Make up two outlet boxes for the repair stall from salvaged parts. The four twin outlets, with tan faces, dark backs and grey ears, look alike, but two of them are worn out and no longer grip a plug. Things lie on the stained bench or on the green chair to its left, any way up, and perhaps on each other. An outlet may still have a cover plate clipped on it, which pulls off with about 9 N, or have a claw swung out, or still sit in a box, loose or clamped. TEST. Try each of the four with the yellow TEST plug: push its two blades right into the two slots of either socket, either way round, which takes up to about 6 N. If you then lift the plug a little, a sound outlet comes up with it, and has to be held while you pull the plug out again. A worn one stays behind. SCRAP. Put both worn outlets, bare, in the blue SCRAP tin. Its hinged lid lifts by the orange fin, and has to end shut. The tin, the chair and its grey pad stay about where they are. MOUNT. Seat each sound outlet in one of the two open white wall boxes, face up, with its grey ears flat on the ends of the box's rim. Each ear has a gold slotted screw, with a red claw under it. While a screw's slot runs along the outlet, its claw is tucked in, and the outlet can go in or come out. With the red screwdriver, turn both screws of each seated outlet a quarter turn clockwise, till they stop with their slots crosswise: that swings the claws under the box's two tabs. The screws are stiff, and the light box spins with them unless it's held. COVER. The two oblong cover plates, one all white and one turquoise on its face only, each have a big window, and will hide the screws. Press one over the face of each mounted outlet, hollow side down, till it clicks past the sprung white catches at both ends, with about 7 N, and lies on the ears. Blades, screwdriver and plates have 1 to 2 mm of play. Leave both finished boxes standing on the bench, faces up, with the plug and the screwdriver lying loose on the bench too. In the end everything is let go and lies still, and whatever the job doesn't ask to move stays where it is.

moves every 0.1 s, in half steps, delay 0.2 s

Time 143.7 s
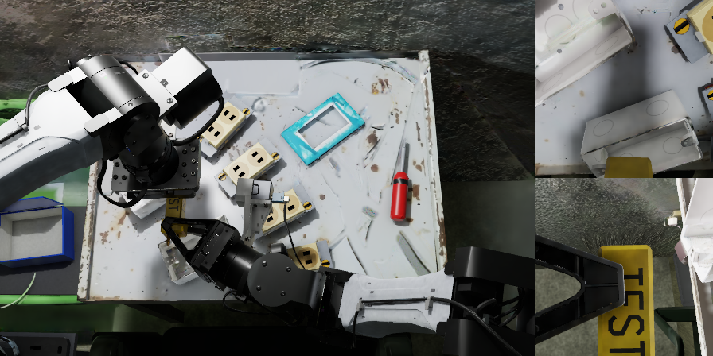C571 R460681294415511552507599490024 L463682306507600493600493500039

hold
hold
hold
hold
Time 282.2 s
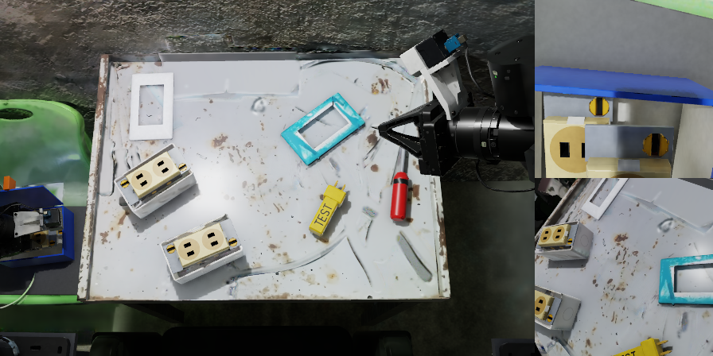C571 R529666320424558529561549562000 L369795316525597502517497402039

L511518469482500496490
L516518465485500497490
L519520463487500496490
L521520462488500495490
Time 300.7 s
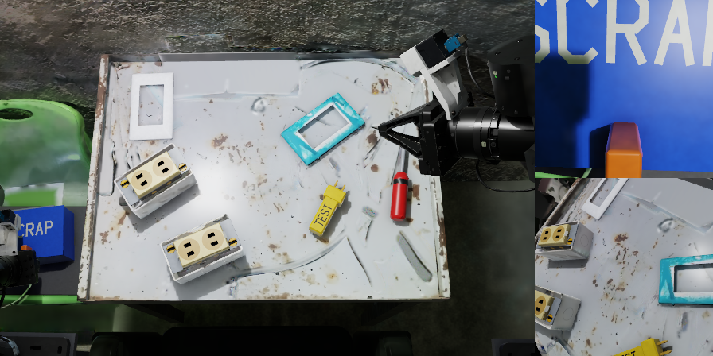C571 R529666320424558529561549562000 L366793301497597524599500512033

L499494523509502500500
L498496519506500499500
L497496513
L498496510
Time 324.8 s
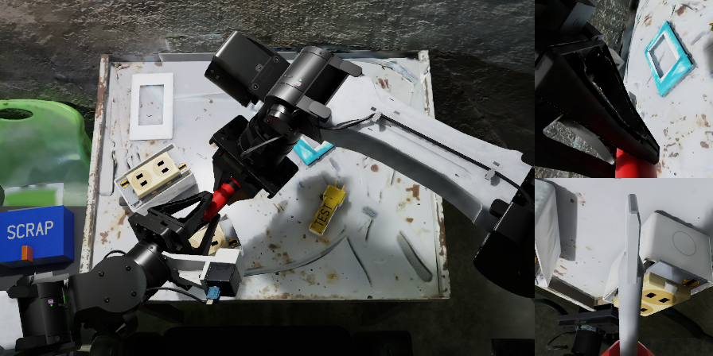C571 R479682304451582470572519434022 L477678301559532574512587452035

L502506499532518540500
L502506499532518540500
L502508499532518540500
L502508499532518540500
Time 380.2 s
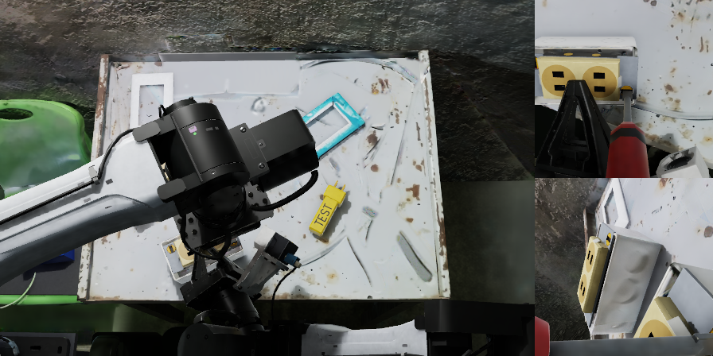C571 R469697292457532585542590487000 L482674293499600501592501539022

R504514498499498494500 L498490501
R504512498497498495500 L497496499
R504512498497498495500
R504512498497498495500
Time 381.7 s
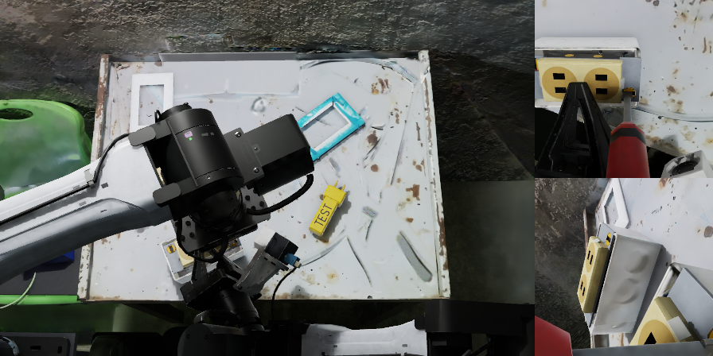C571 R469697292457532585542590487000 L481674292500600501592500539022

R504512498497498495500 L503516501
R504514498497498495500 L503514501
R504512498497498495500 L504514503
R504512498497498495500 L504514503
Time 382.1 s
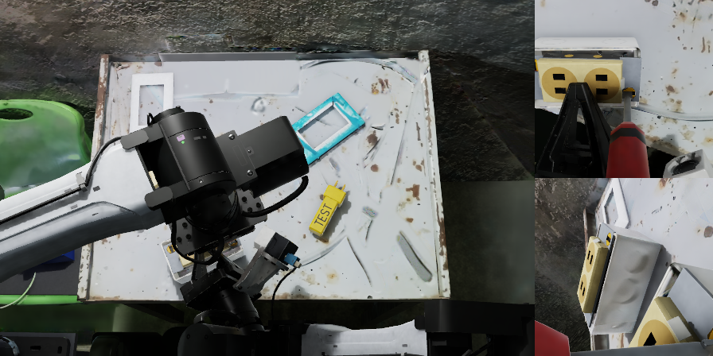C571 R469697292457532585542590487000 L480674292501600502592498539022

R504514498497498495500 L504514503
R504512498497498495500 L504514503
R504512498497498495500 L503514501
R504514498497498495500 L501514502
R504514498497498495500 L500514500
R504512498497498495500 L500514500
R504512498497498495500 L500514500
R504512498497498495500 L500514500
R504514498497498495500 L500514500
R504512498497498495500 L501514502497518504490
R504512498497498495500 L502514504497534504490
R504512498497498495500 L503512505497564504490
R504512498497498495500 L505512504497590504490
R504514498497498495500 L504512503497608504490
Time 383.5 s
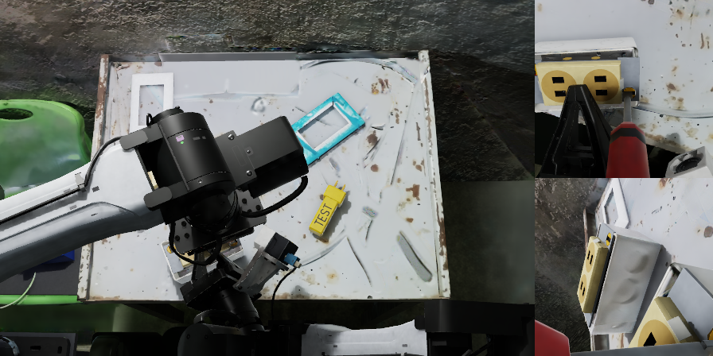C571 R469697292457532585542590487000 L480674292501600502596498528022

R504512498497498495500 L504512503497620504490
R504512498497498495500 L504512503497624504490
R504512498497498495500 L504512503497628504490
R504512498497498495500 L504512503497628504490
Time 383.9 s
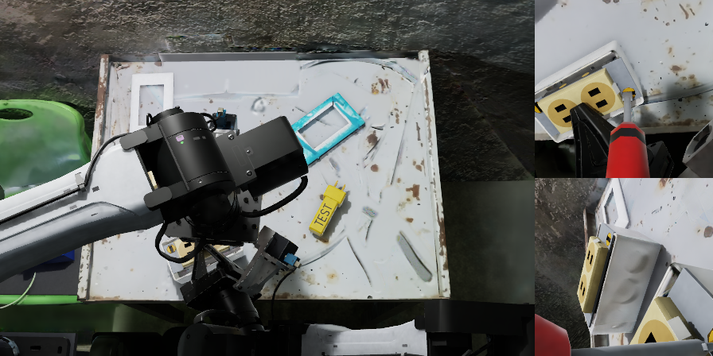C571 R469697292457532585542590487000 L480674292501600502597500476022

R504512498497498495500 L504512503497630504490
R504512498497498495500 L504512503497618504490
R504512498497498495500 L504512503496608502490
R504512498497498495500 L504512503496590502490
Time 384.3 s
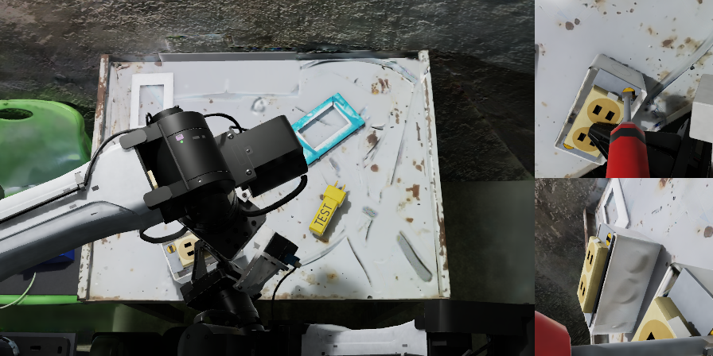C571 R469697292457532585542590487000 L481674293501600502567501426022

R504514498497498495500 L504512503496578502490
R504512498497498495500 L505512502495568503490
R504512498497498495500 L504512503495560503490
R504514498497498495500 L503508501494536501490
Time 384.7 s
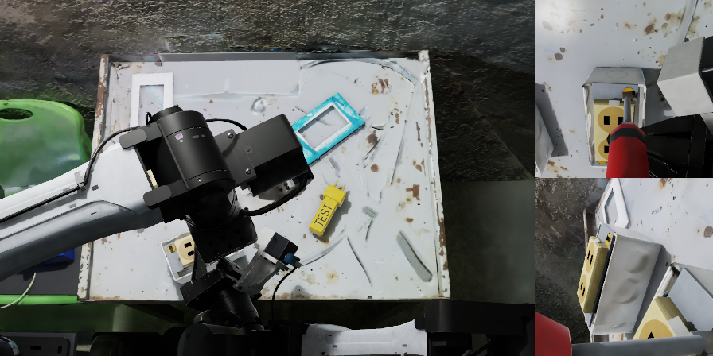C571 R469697292457532585542590487000 L481674293501600503533502406022

R504512498497498495500 L503504501494512501490
R504514498497498495500 L504496500494490501490
R504512498497498495500 L504488500496476500490
R504514498497498495500 L507472501496470500490
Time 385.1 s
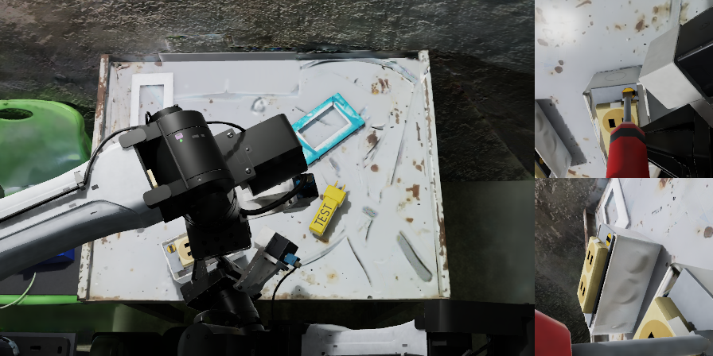C571 R469697292457532585542590487000 L481674293501600503523502403022

R504512498497498495500 L506458499496470497490
R504512498497498495500 L504462500496478497490
R504514498497498495500 L501472497496486497490
R504514498497498495500 L498486496496492500490
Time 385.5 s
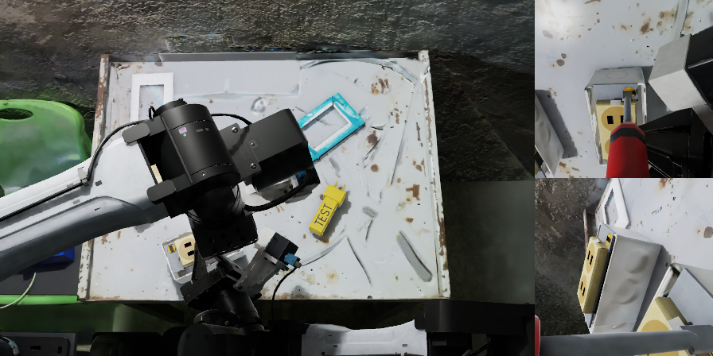C571 R469697292458532585542590487000 L482671293501600503534502406022

R504514498497498495500 L500488496495496498490
R504514498497498495500 L504488498
R504512498497498495500 L504488498
R504512498497498495500 L504490500
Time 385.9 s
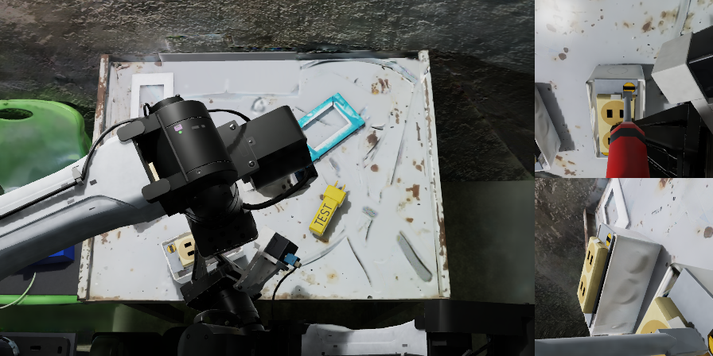C571 R469697292458532585542590487000 L481671293500600502537502407022

R504514498497498495500 L502494499
R504512498497498495500
R504512498497498495500
R504512498497498495500
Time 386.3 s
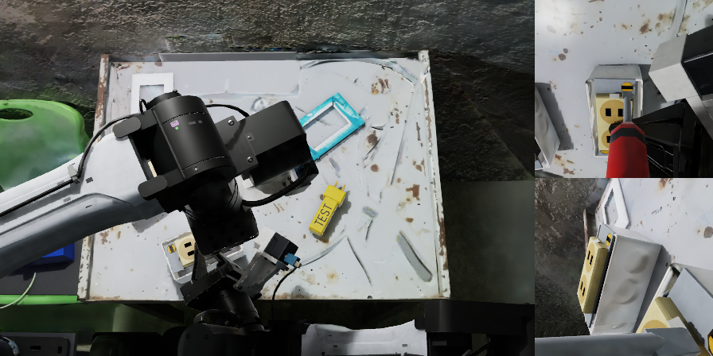C571 R469697292458532585542590487000 L481669293501600501537501407022

R504514498497498495500
R504512498497498495500
R498496501499500503500
R492478502500502509500
R490470503502502512500
R488462504501502515500
R488462504501502515500
R488462504501502515500
R488462504501502515500
R488462504501502515500
R488464504501502515500
R488464502501502515500
R488464504503502514500
R490466503502502512500
R490468503502502512500
R489468501502502512500
R488468499502502512500
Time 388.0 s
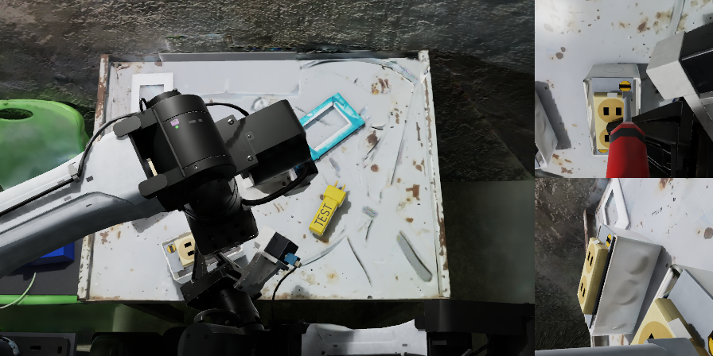C571 R469697292458532585542590487000 L481669293501600500537500407022

R488470499502500512500
R488470499501500511500
R490474498500500509500
R494480497501500506500
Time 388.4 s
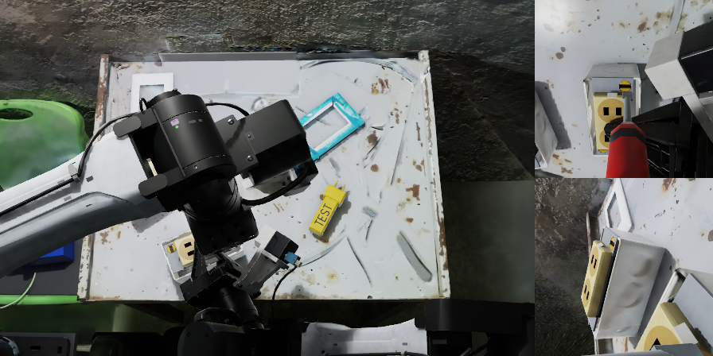C571 R469695293458530585539591487000 L481669293501600500537500407022

R496484497
R499494498
hold
hold
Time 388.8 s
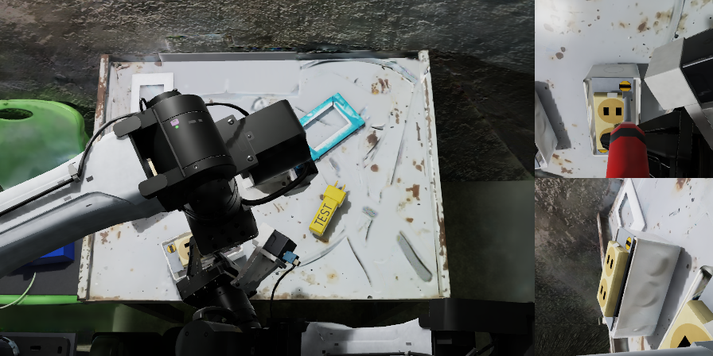C571 R468692293457528586536592488000 L481669293501600500537500407022

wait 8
R505490488
R508476476
R520460456
R530450440
R534456440
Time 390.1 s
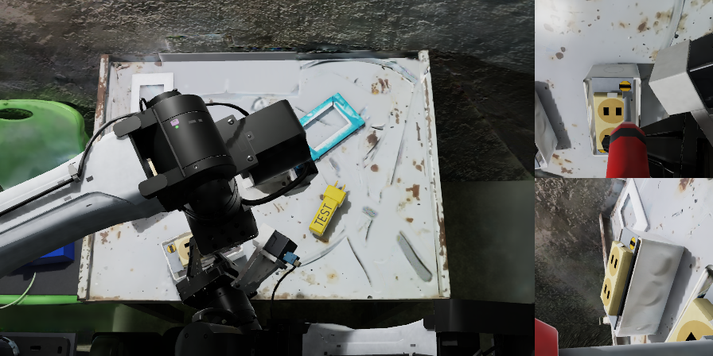C571 R468689291457528586536592488000 L481669293501600500537500407022

R540470450
R554480465499502489500 L504496500503498496490
R568482474500498482500 L511492499505496493490
R605478495501488468500 L521496498512492485490
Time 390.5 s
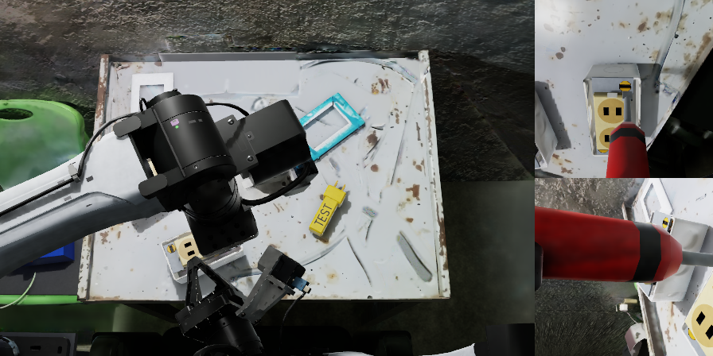C571 R471679281454527585534593489000 L481669293501600500537500407022

R633474513503478458500 L529500494519488479490
R653476522504468446500 L539506493527484470490
R651478523503462440500 L554504492535480459490
R648486520503458436500 L572504496543474448490
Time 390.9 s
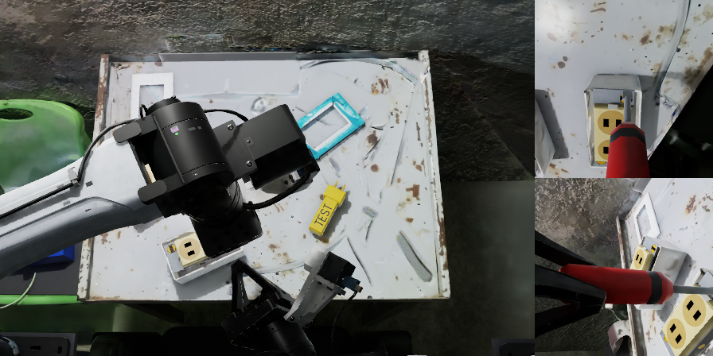C571 R491670281452532582547588493000 L483672293506600506542503409022

R649498513502454429500 L587504502549470439490
R652510511501450423500 L597506509554466434490
R656516510501450419500 L601504513555464429490
R654520506500448417500 L604502518556462426490
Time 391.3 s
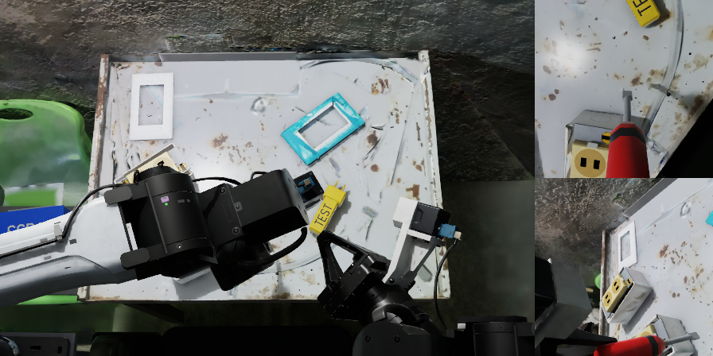C571 R516659287448540575565576504000 L491678289523594525551511415022

R653528500497446416500 L602496519555462424490
R630534494495448421500 L600492520554462422490
R607528490494450431500 L598496519553462423490
R556548491491456448500 L590510517551462429490
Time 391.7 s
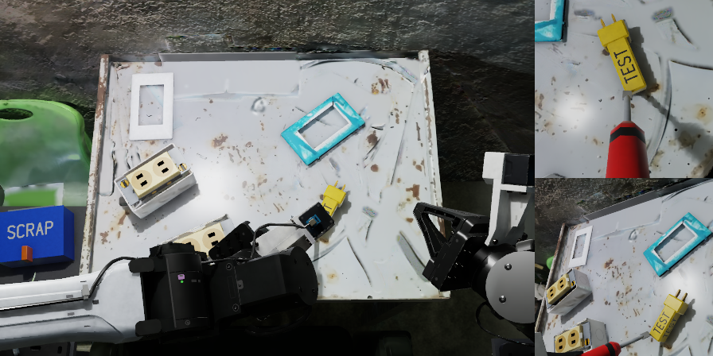C571 R543655293452554569584552517000 L503684288541576550564515425022

R521570498490464463500 L582518514550464431490
R488582499490472476500 L573512512549466430490
R476580501491478487500 L567502508547466431490
R472552503494484497500 L547504507537472440490
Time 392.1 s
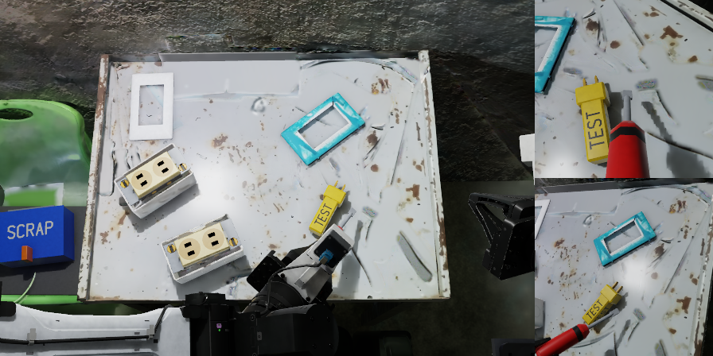C571 R552660295456565562590534528000 L515694289549551571577513437022

R475522504496490502500 L528508506525478453490
R479506502498492505500 L514506506517484464490
R482508500497494504500 L508512503510490472490
R484510499 L505510497508494480490
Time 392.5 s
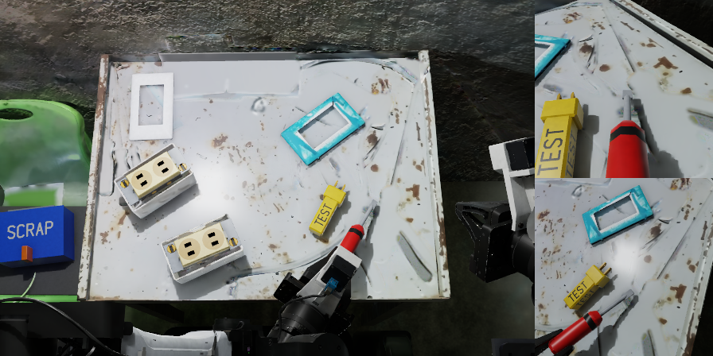C571 R550666295455567559589531532000 L521702290549532581584507446022

R487512500 L503506496505496484490
R490510498 L502502495504496487490
R495510498 L500504496503496489490
R497506499 L499504494504496491490
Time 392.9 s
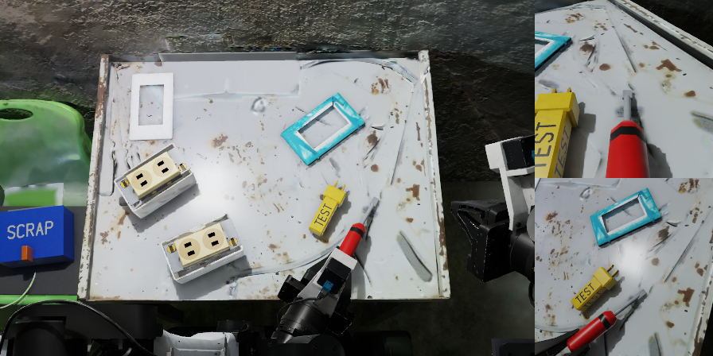C571 R549666295453567558588533533000 L521705290550528582585504447022

L499500494503496494490
L499500494504498495490
L498500492
L498500492
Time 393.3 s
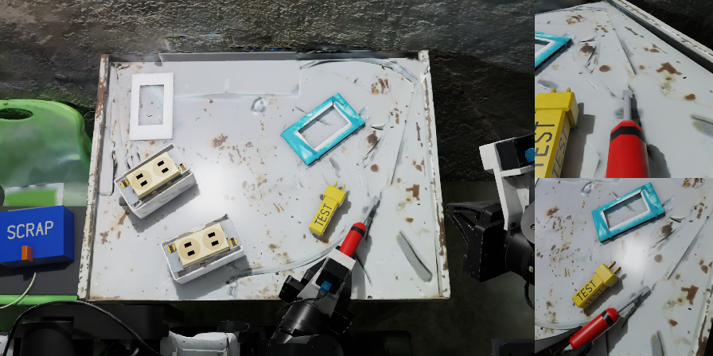C571 R548667295453568557588533534000 L522705290550526583585502448022

L498500492
L496502493
L497502495
hold
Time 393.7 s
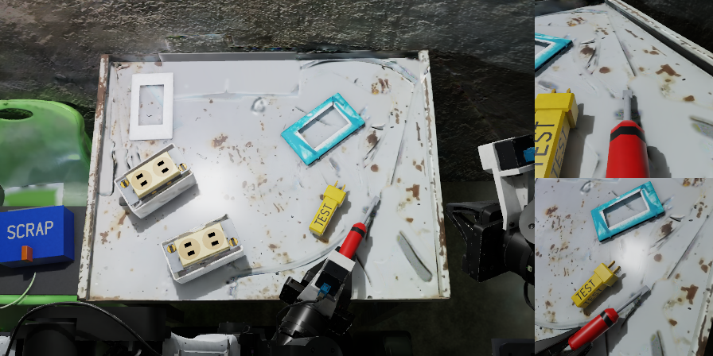C571 R548667295453568557588533534000 L522705290550525583586502448022

L496502500
L496502500
L496502500
L496502502
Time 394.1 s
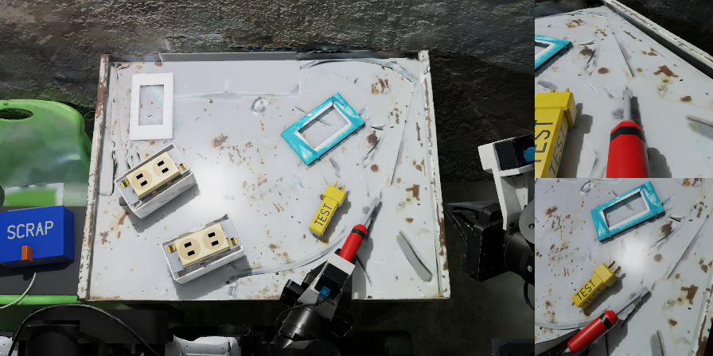C571 R548667295453568557588533534000 L522705289550524583586501448022

hold
hold
hold
hold
L498502501498500501520
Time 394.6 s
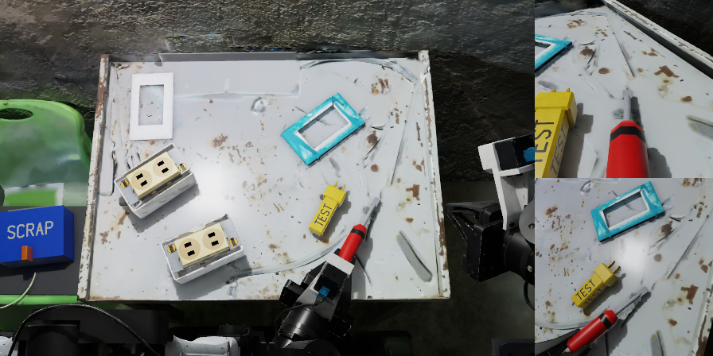C571 R548667295453568557588533534000 L522705289550524583586501448022

L498502501499500503520
L500502500498500501514
hold
hold
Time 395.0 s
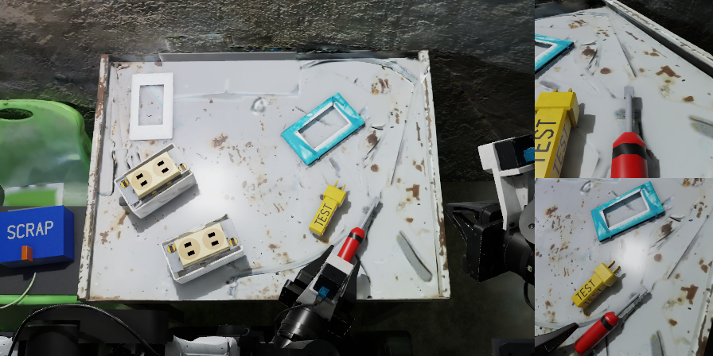C571 R548667295453568557588533534000 L521705290549524584586502449041

hold
hold
hold
hold
hold
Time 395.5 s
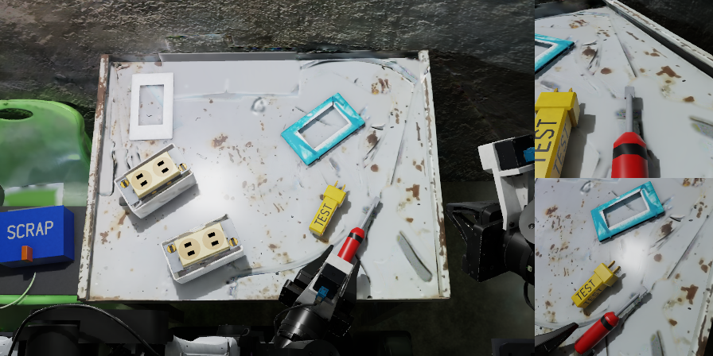C571 R548667295453568557588533534000 L521705290549524584586501449041

L498488496
L496472493500500500500
L493448490
L494424488
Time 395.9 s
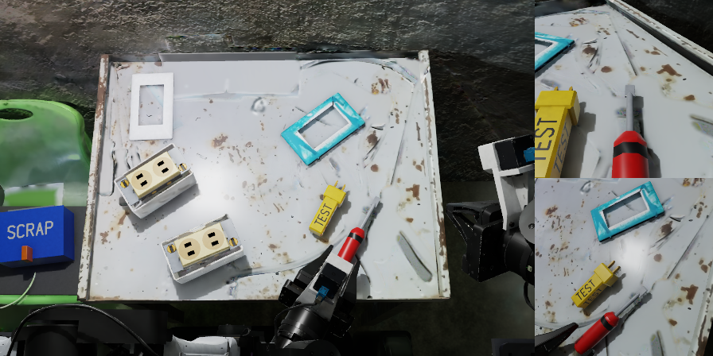C571 R548667295453568557588533534000 L521705290549525584586502449041

L493404504495502496500
L490396521492504497500
L484414556480512510500
L477438591471516522500
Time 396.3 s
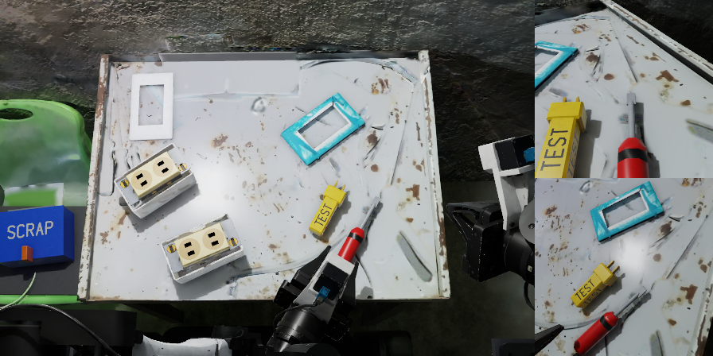C571 R548667295453568557588533533000 L520695288550528582585503447041

L468476622459524535540
L470500630452532543540
L479510625447540545532
L484510621442548545512
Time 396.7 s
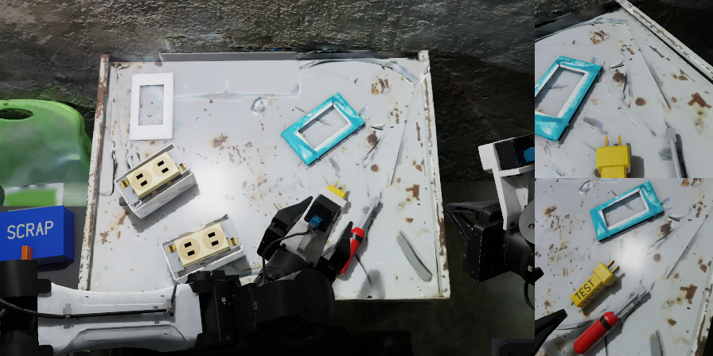C571 R548667295453568557588533533000 L513690308547550572582505443080

L487510601445550542506
L485528584447550541500
L484548547457544538500
L483552520463538533500
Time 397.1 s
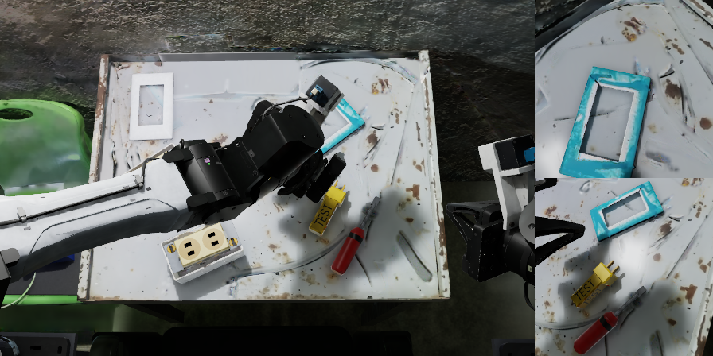C571 R548667295453568557588533533000 L510686333545574549573502431092

L490534498477528521500
L500514496489520510500
L506502499499514503500
L512496510504508498500
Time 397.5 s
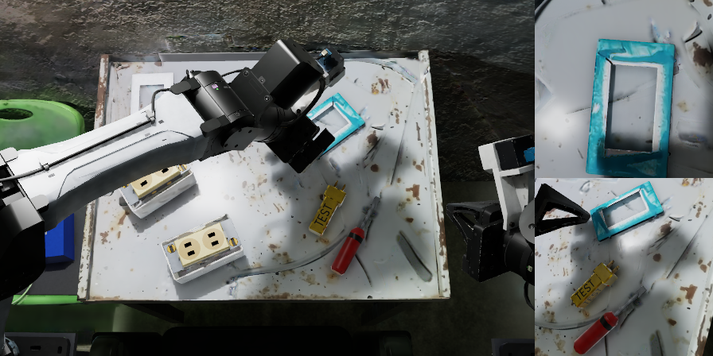C571 R548667295453568557588533533000 L506693335538588530563499423092

L517492516506506495500
L519490519508504494500
L516490519508504494500
L513494516506502495500
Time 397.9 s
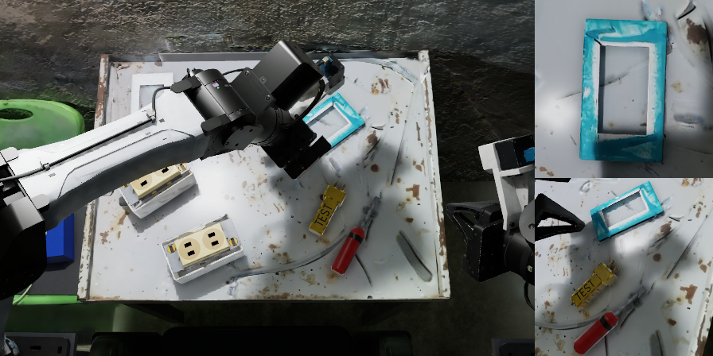C571 R548667295453568557588533533000 L506693334537589528561499421092

L509496513504500495500
L506496511
L503496505
hold
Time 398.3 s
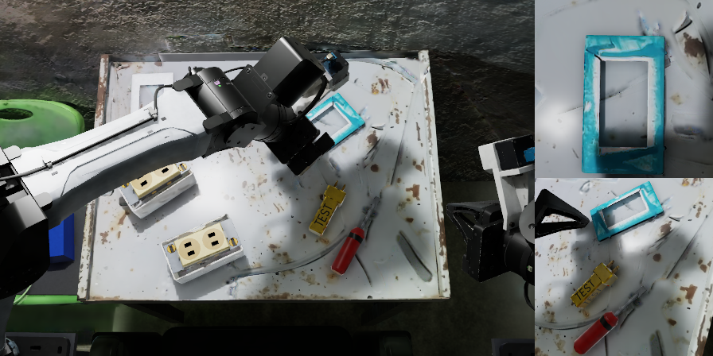C571 R548667295453568557588533533000 L507693335539587529560500420092

hold
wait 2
L508518507
L517536516
L525556523
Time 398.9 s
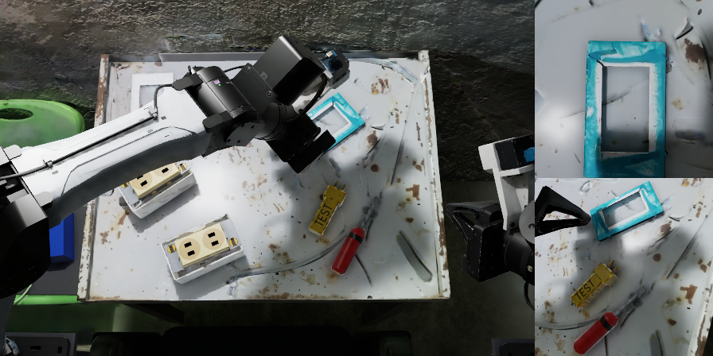C571 R548667295453568557588533533000 L508693336540587530560500420092

L524566521
L517548516
L516534514
L517522516
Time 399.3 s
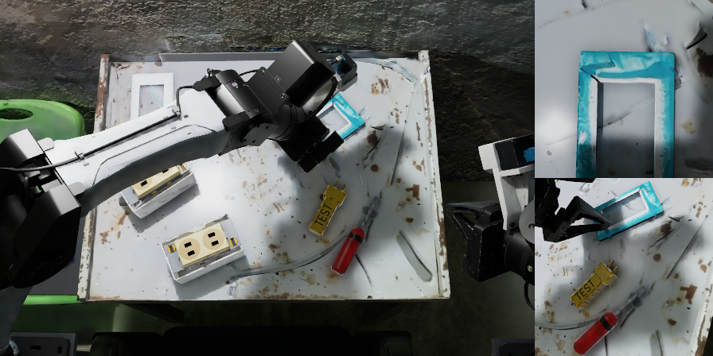C571 R548667295453568557588533533000 L511703339538588529560500420092

L520522517
L514526513
L506524508
L505520506
